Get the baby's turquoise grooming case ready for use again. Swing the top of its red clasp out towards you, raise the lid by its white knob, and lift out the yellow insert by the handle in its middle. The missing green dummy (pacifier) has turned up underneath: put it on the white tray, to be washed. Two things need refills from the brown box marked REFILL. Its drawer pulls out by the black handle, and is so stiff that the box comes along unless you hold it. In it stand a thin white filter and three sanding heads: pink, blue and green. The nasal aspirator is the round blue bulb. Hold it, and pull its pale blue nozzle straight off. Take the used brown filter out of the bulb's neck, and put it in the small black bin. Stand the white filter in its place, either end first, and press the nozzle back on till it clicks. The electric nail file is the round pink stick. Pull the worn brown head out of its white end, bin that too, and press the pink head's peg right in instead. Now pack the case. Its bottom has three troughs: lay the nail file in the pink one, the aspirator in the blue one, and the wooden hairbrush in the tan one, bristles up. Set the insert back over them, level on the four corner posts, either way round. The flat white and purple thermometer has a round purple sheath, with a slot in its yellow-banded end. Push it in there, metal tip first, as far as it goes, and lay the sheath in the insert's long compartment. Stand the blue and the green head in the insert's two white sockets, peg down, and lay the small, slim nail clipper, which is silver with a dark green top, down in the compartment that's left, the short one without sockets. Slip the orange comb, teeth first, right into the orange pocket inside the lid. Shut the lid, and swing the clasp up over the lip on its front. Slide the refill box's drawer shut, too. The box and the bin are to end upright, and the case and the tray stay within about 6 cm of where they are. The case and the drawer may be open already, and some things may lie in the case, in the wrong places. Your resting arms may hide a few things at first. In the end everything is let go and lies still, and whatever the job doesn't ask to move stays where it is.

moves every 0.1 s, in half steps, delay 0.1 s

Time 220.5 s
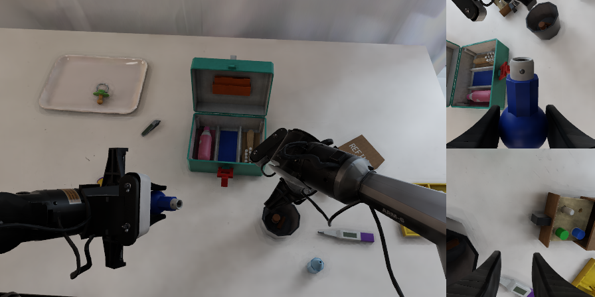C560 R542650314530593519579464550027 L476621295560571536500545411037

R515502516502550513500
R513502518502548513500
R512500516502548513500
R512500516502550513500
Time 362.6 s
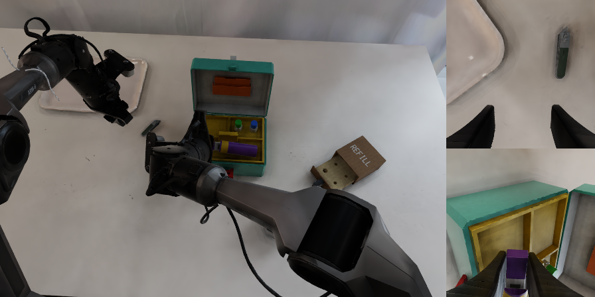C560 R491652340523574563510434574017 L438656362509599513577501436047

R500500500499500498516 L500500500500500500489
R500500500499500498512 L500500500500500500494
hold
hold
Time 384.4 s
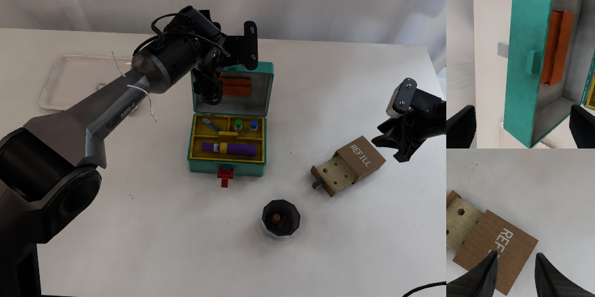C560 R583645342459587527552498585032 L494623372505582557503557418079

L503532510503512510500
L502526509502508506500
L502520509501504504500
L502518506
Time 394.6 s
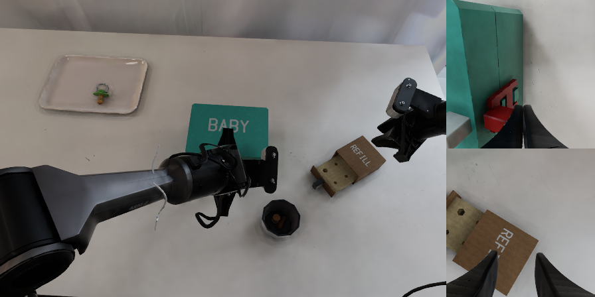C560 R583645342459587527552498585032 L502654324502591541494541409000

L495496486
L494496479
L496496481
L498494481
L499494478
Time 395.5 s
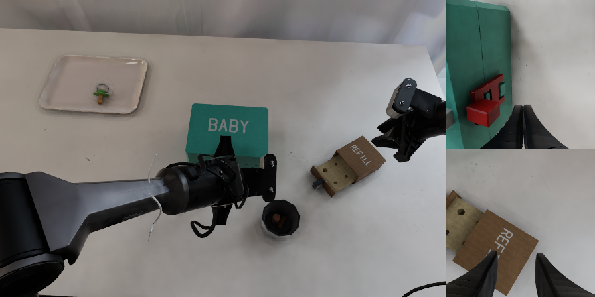C560 R583645342459587527552498585032 L501655320502591541494541409000

L498496487
L498496491
L498494494
L500494493
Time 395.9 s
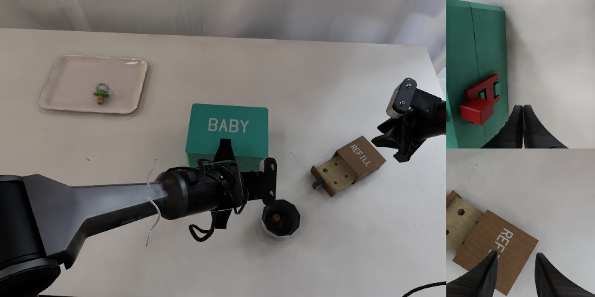C560 R583645342459587527552498585032 L501655318501591542495542409000

L500494493
L499496496
hold
hold
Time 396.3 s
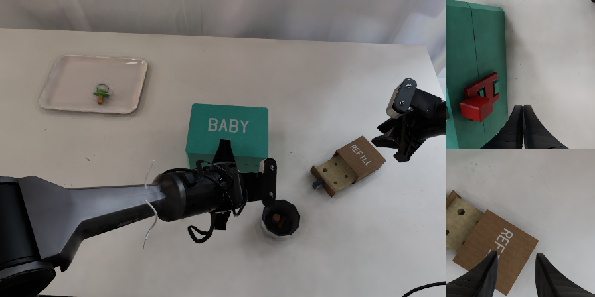C560 R583645342459587527552498585032 L501654318502591542495542409000

hold
hold
R500500500500500500468 L517486500497486492500
R500500500500500500468 L532470499494474482500
R500500500500500500484 L549464498491464474500
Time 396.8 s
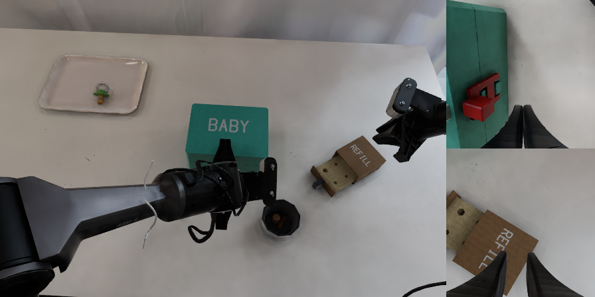C560 R583645342459587527552498585009 L502653318503591542498542409000

L556468495490460473500
L564480495488460474500
L571494494488460474500
L575504494486460475500
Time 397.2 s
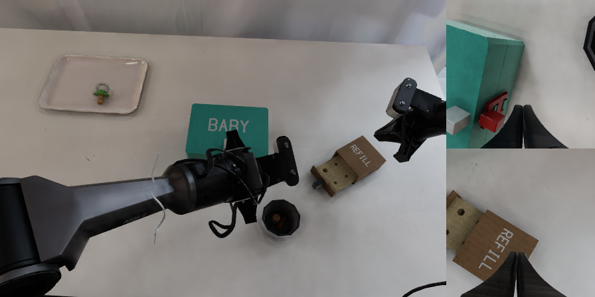C560 R583645342459587527552498585000 L511646318509591540524537410000

L578506494485458474500
L581508494485458474500
L581506494488460474500
L581508494488460474500
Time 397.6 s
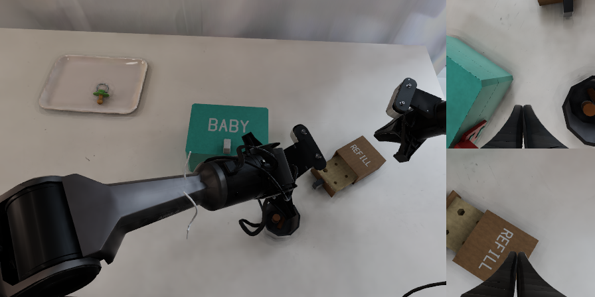C560 R583645342459587527552498585000 L525646318515591538549526417000

L578508494488460474500
L552510496490472483500
L545518496491474484500
L540524497491476484500
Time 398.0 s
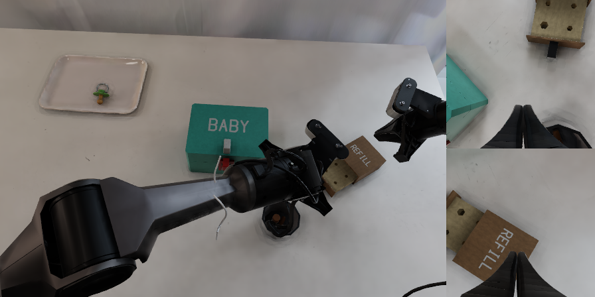C560 R583645342459587527552498585000 L536646317520591537567515427000

L540526497491476484500
L530520497494484489500
L529518498494488489500
L527518500496488488500
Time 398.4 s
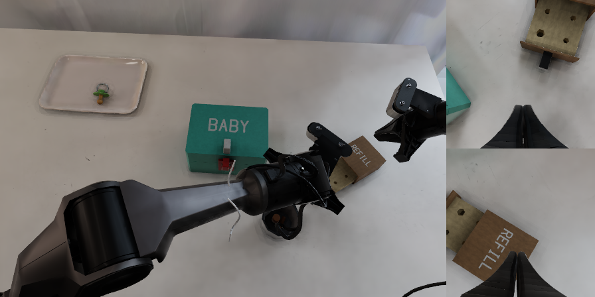C560 R583645342459587527552498585000 L540649317521591537576509435000

L528518501496490488500
L527518500497490490500
L526518501497492490500
L526516501497492490500
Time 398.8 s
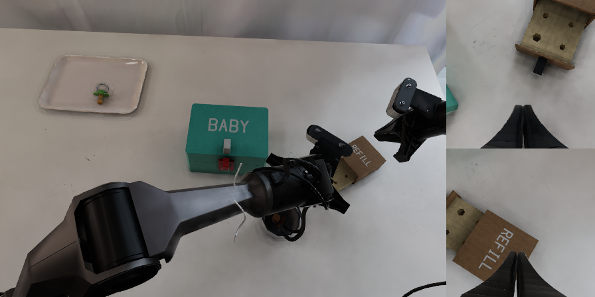C560 R583645342459587527552498585000 L543652317523590536580504440000

L524516502498492491500
L520514503500494493500
L514510502
L512506503
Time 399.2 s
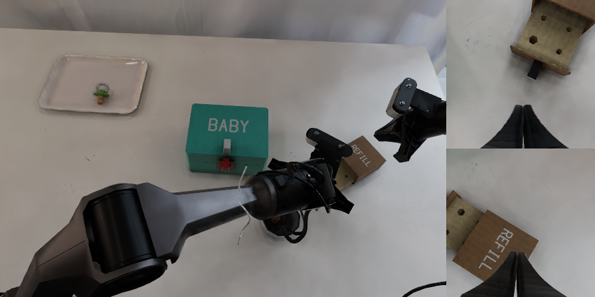C560 R583645342459587527552498585000 L545654317524590537583500444000

L510506503
L508506501
L508506501
L508504501
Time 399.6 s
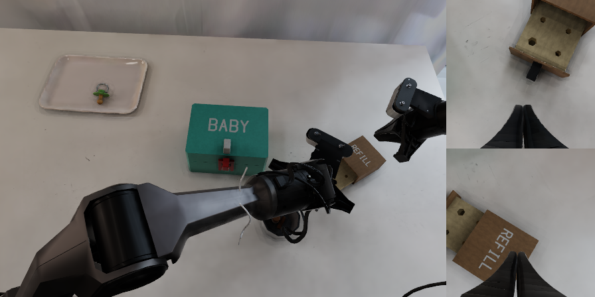C560 R583645342459587527552498585000 L545654317525590537583500445000

L507502502
L504500502
hold
hold
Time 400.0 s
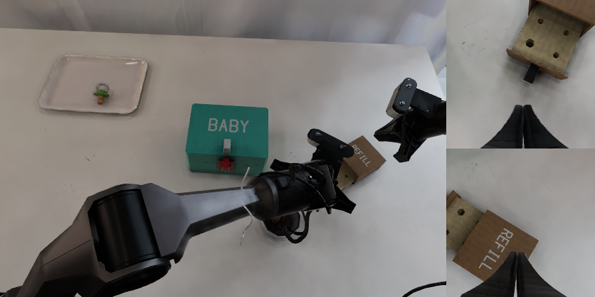C560 R583645342459587527552498585000 L546654317525589537583500444000

hold
R502528499 L502518503
R503550500 L505534506
R503562500500502503500 L504542509
R503546500 L500532507
R503536498 L499530508
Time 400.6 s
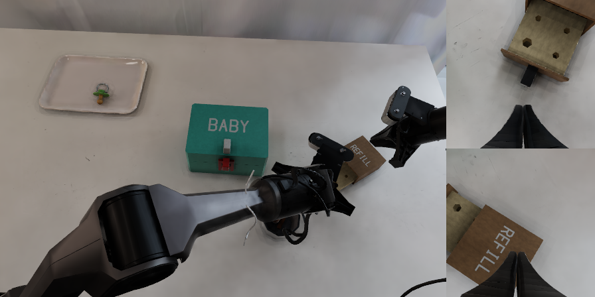C560 R583652342459587526551499586000 L547659317526589537582500443000

R501530494 L497532510
R501530494 L497534510
R502526496 L496528508
R500522497 L495524506
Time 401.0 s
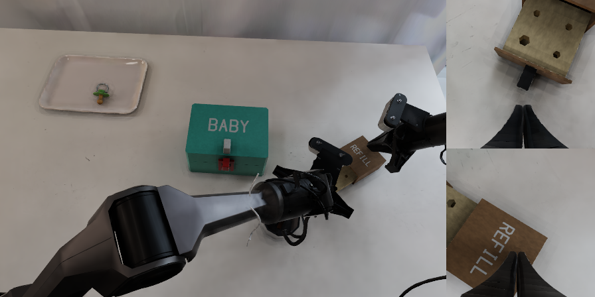C560 R583656342458587527552498586000 L549663318526589537582499443000

R500520497 L494520509
R501518494 L494520509
R501520494 L494522509
R501520494 L496522511
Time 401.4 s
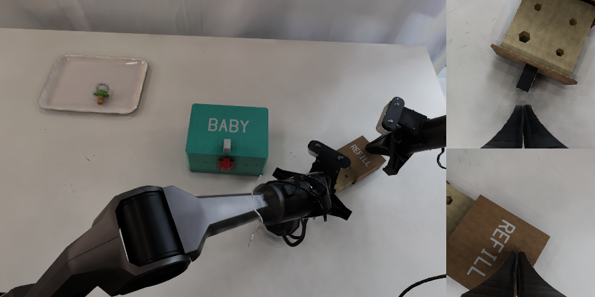C560 R583658341458587527552498586000 L549666318526589537582500443000

R501516494 L494516509
R501514494 L493508508
R501514494 L495502506
R501514494 L495502506
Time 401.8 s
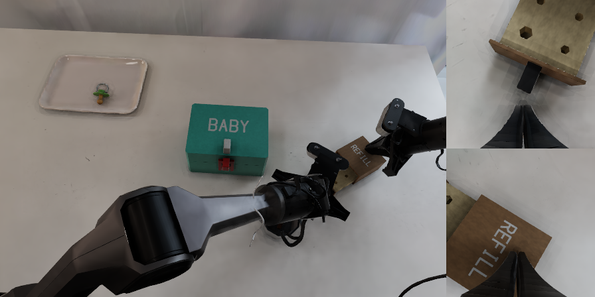C560 R583659341458586528552498586000 L549668318526589537582500443000

R501514494 L495502506
R500514493 L495502506
R498512494 L496502505
R498512494 L495502504
R498512494
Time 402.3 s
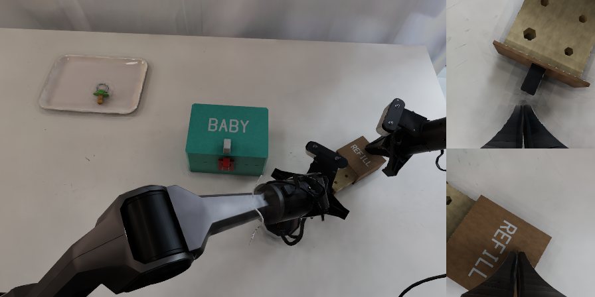C560 R583659341457586528552498585000 L549668319526589537583500443000

R498512494
R500512493
R498512494
R498512494 L513496510502500499500
R498512494 L527492522505500496500
R498512494 L537492530511508492500
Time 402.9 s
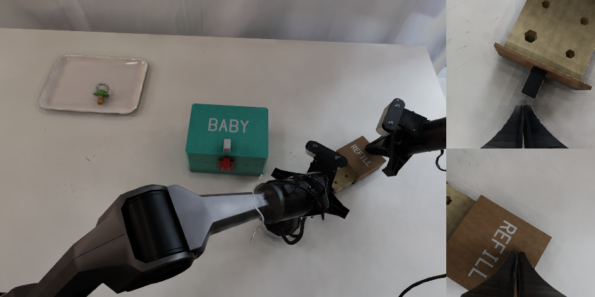C560 R583659341457586528552498585000 L550669320526589537583499444000

R500512493 L537494530516516491500
R500512493 L539492528517528490500
R498512494 L542488529518534487500
R498512494 L541486524518538487500
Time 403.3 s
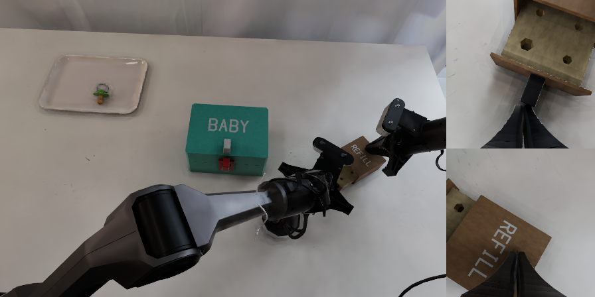C560 R583659341458586528552498585000 L554669324533586540578500437000

R498512491 L540486520515538486500
R498512491 L535486516514538485500
R498512491 L531486514512540483500
R498512491 L530488513509532486500
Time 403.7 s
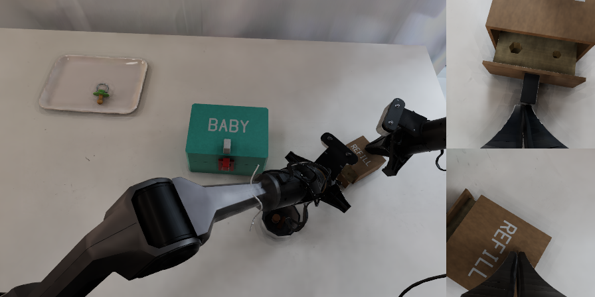C560 R583659342458586528552498585000 L559669327546581537563501422000

R497512492 L528486511509524488500
R498512491 L524486509506516491500
R498512491 L524486509505510494500
R497512492 L527486510504506495500
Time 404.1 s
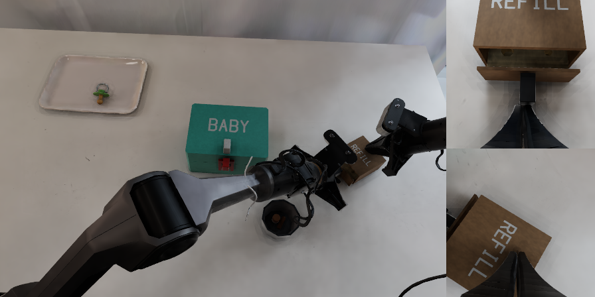C560 R583659342458586528552498585000 L561669329553578533552500415000

R497512492 L527486510504502495500
R498512491 L520486507
R498512491 L515486504
R497514492 L511486502
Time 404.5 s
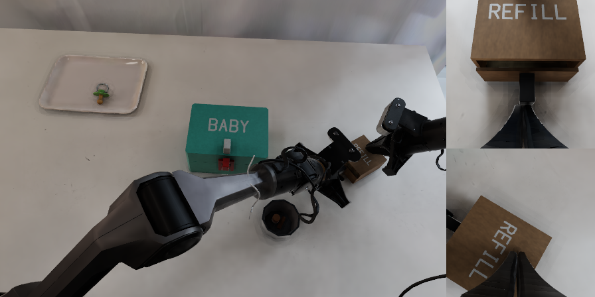C560 R584659342458586529553497585000 L564669330554577533551500414000

R496512491 L510488503
R496512491 L510488503
R497512490 L510488503
R497512490 L510488503
R497512490 L510488503
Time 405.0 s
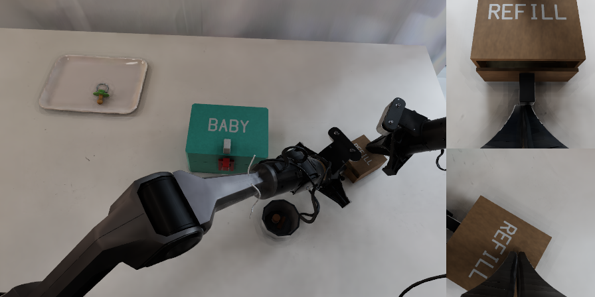C560 R584659342459586530553496585000 L564669330554577533551500414000

R494512489 L507490502
R494512489 L506490501
R493512488 L506490501
R494512489 L506492501
R496512488 L504492499
R495512486 L503492500
R493512488 L503492500
R493512488496498501500 L503494500
R493512488496498501500 L503494500
R493512488494498502500 L503494500
R493512488494498502500 L503494500
R493512488494498502500 L503496500
R493512488494498502500 L503496500
R493512488494498502500 L503496500
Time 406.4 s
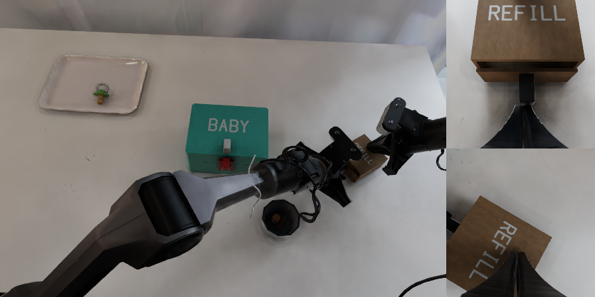C560 R584659343459586530553496584000 L564669331555577533551500414000

R493512488494498502500 L503496500
R493512488494498502500 L502496499
R493512488494498502500
R493512488494498502500
R496480491496498501540 L498476494499500498540
R498446494498500501540 L493454488499500498540
R496422471498500501528 L484430482498500501528
R495402454503500500508 L469432476495500506509
R496408438 L445458466491500514500
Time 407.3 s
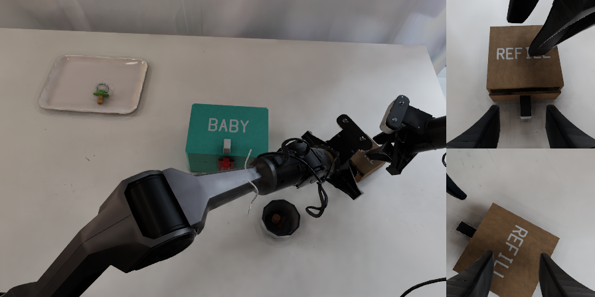C560 R584653340459587529553497585040 L567654331561571536551500414038

R494430429 L428482461489498518500
R492448433 L427502460487498520500
R495464456 L442522469489498518500
R498476477 L447528472489498518500
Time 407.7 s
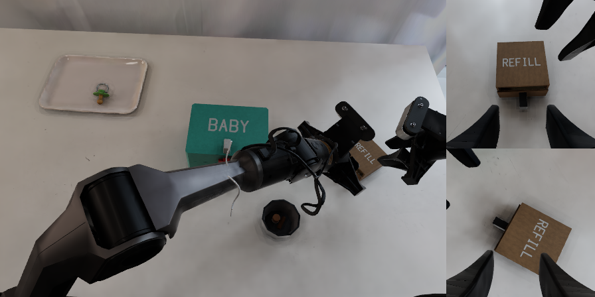C560 R583643330459586530554496584040 L561642327562570536551500414039

R500484490 L447530472489498518500
R501486494 L450528473489498518500
R499486496 L454526475489498516500
R499486496 L456530478489498516500
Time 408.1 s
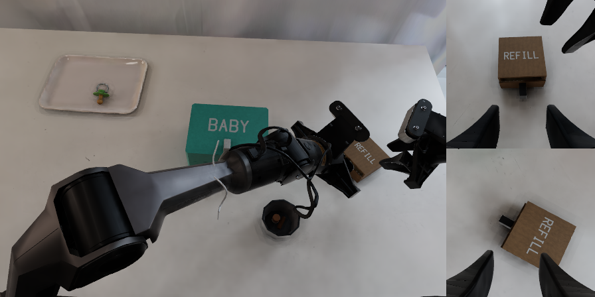C560 R583642328459586530554496584040 L557639325561570536551500414039

R500488497 L457536480489498518500
R500492500 L460536480490498517500
R501496502 L460536480490498517500
R501496502 L460536480489498516500
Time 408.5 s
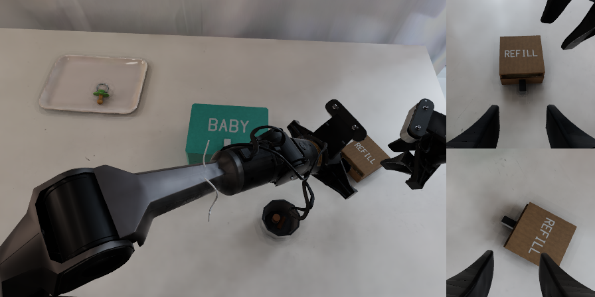C560 R583641327459586530554497584040 L555636323561570536551500414039

R502498503 L464538482489498516500
R502498503 L468542484490498517500
L472544489490498517500
L473544488490498517500
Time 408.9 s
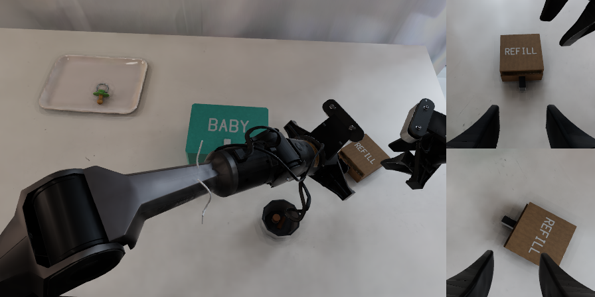C560 R583641327459586530554496584040 L554635323561570536551500414039

L473546488489498516500
L472546489489498516500
L477540490491498514500
L484526495493498510500
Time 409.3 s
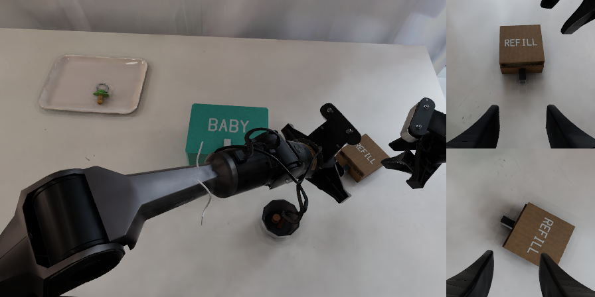C560 R583640327459586530554496584040 L552638322558574535551500414039

L492516499496498505500
L497510500
L498506501
L498506501
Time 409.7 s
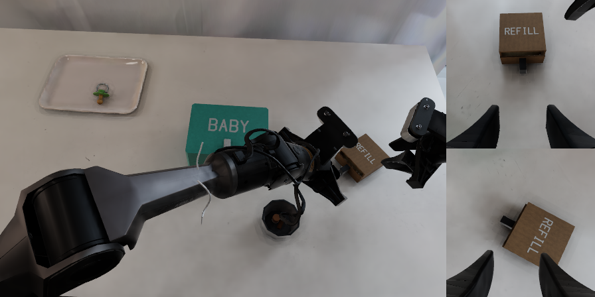C560 R583640327459586530554496584040 L550640321556576533552500414039

L500504500
L501504502
hold
hold
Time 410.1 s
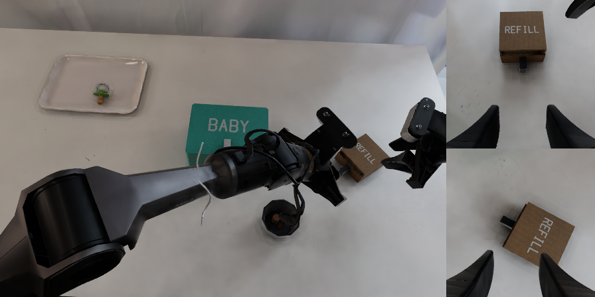C560 R583640327459586530554496584040 L550640321556576533552500414039

hold
hold
hold
hold
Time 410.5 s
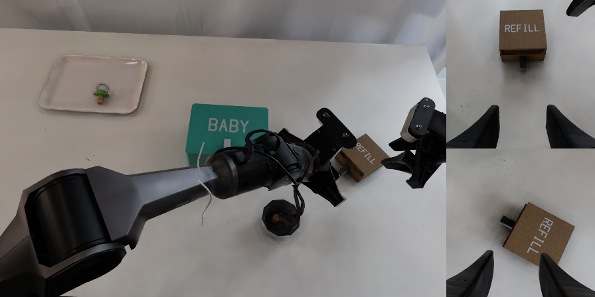C560 R583640327459586530554496584040 L550641321555576533552500414039

hold
hold
hold
hold
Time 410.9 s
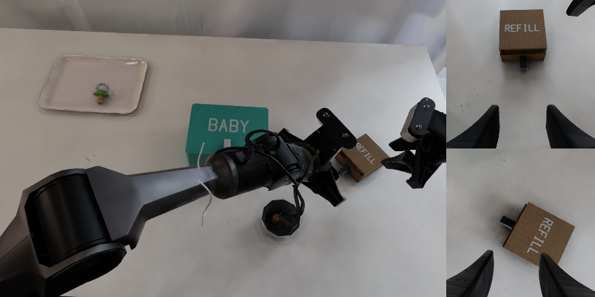C560 R583640327459586530554496584040 L550641321555576533552500414039

hold
hold
hold
hold
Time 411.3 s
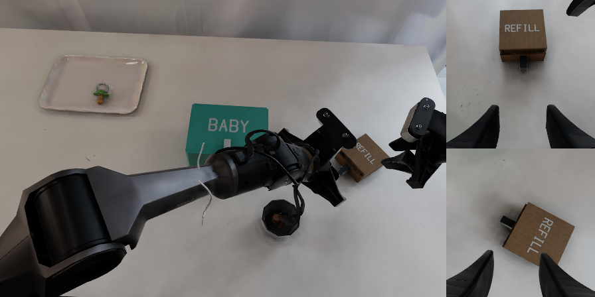C560 R583640327459586530554496584040 L550641321555576533552500414039

done
